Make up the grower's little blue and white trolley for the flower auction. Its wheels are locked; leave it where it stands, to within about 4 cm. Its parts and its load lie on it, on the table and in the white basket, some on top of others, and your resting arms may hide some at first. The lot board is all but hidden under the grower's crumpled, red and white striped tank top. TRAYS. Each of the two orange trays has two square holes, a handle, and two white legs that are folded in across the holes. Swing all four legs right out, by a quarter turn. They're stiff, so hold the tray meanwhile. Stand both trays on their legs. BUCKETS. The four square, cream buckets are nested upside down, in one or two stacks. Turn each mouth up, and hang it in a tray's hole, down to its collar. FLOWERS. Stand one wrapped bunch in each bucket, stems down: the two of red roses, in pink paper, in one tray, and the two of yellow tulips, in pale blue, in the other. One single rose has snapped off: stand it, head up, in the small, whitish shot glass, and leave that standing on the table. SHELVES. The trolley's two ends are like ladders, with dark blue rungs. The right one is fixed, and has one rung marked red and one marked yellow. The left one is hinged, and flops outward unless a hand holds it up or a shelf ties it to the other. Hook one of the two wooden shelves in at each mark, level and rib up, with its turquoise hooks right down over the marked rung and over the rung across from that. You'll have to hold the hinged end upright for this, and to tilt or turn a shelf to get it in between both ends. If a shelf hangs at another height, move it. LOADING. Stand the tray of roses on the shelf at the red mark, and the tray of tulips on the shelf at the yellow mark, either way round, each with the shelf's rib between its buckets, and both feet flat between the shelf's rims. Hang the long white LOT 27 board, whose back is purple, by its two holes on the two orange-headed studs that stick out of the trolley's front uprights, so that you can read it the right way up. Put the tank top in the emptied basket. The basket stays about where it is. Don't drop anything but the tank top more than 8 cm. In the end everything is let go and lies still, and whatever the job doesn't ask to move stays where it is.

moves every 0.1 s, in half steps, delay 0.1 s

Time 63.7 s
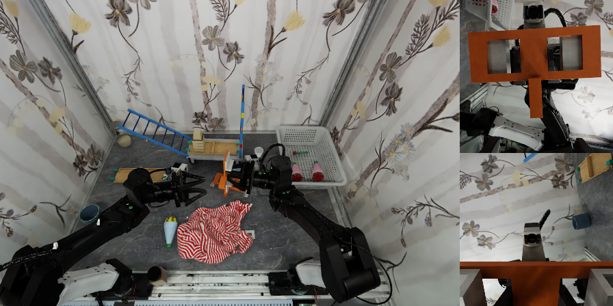C551 R494661355403507523501597476031 L477654339598503519500402518059

R498492499510498502490
R500490500508500501490
R500490500508500501490
R500492500
R500496500
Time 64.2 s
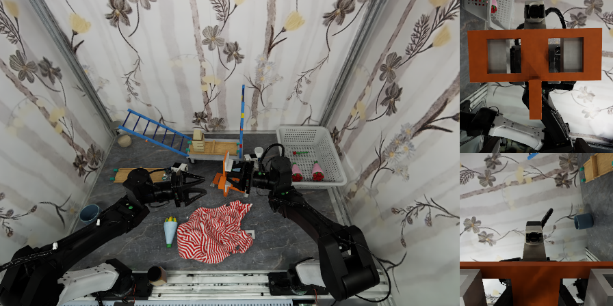C551 R493660355403504522500598480031 L477654339598503519500402518059

hold
hold
hold
hold
L514500508
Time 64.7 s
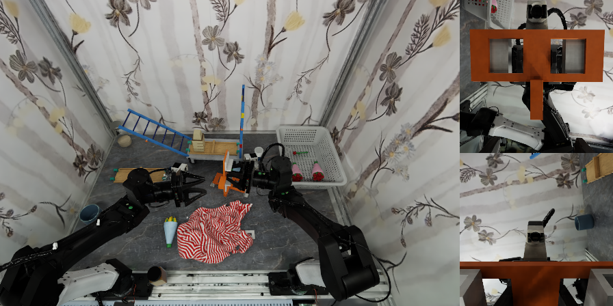C551 R493660355403504522500598481031 L477654339598503519500402518059

L526498515503498499500
L552498521
L568500528
L571498527
L565496527503496497500
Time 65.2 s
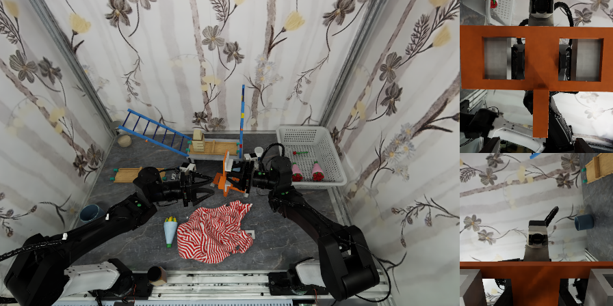C551 R493660355403504522500598482031 L485656340599504516501402519059

L547494524503496497500
L535494521
L520494515
L511494511
L506494511
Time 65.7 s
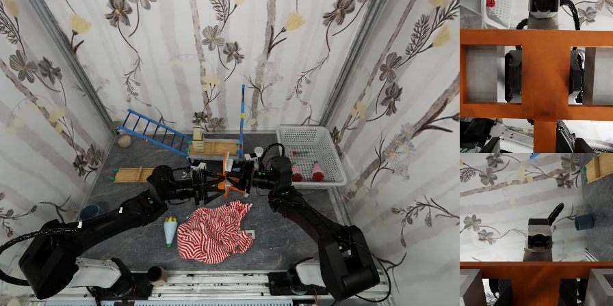C551 R493660355403504522500598482031 L493656341599504516501402519059

L506494511
L506494511
L506494511
L505496509
L504498506
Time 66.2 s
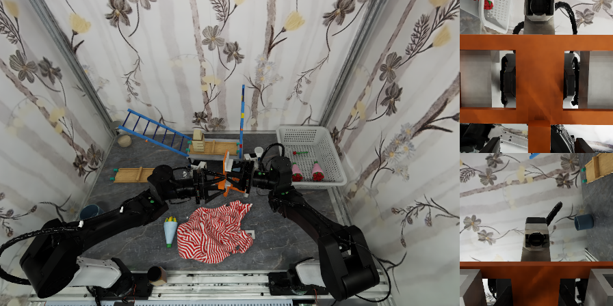C551 R493660355403504522500598481031 L493656342598504517501402518059

hold
hold
hold
hold
L501500498500502500460
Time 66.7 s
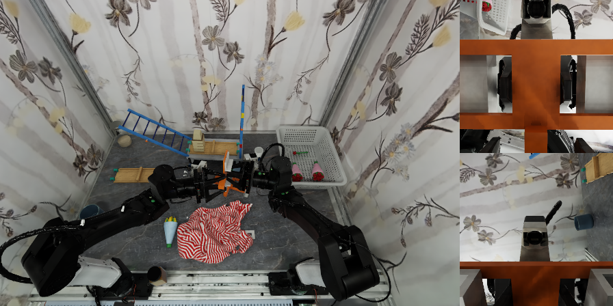C551 R493660355403504522500598481031 L493655343598503518500402517059

L500502500500502500460
L501502498500502500465
L499502497500502500486
L499500497500500500493
L498500499500500500493
